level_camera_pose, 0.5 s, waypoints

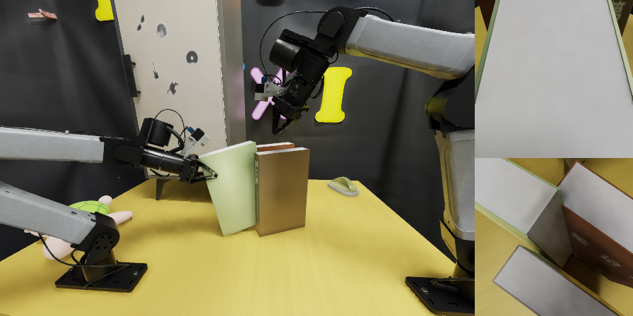R 104 58 491, -41 84 35, 64 -1 77, 0. L -83 174 494, 89 39 24, 27 -3 -96, 39. Camera 384, -1 26 97, 100 5 0
R526515373459584535564499577000 L479544373589539524527497404039

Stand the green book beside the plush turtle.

R539505373451578540563500578000 L470541370588541522525499403000
